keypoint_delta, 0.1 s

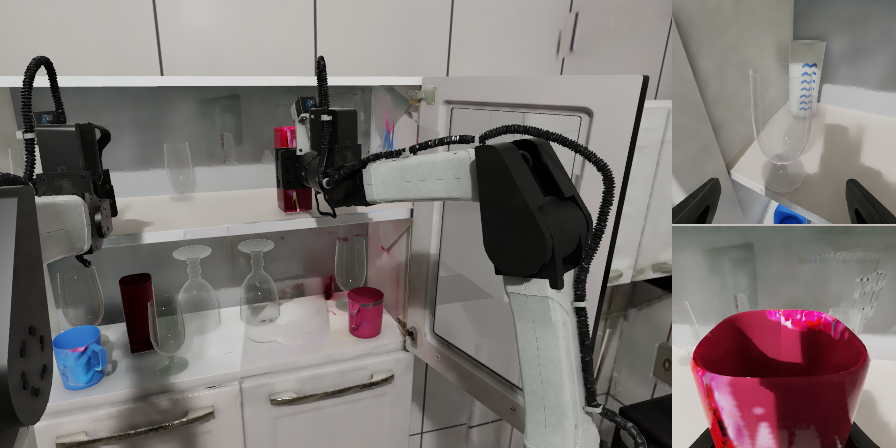R -77 145 821, -40 3 91, 91 -1 40, 58. L -406 159 625, -66 8 75, 75 0 66, 87. Camera 528, 0 31 95, 100 0 0

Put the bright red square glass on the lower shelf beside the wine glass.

R500495500538494517462495483 L500500500503500503497500497
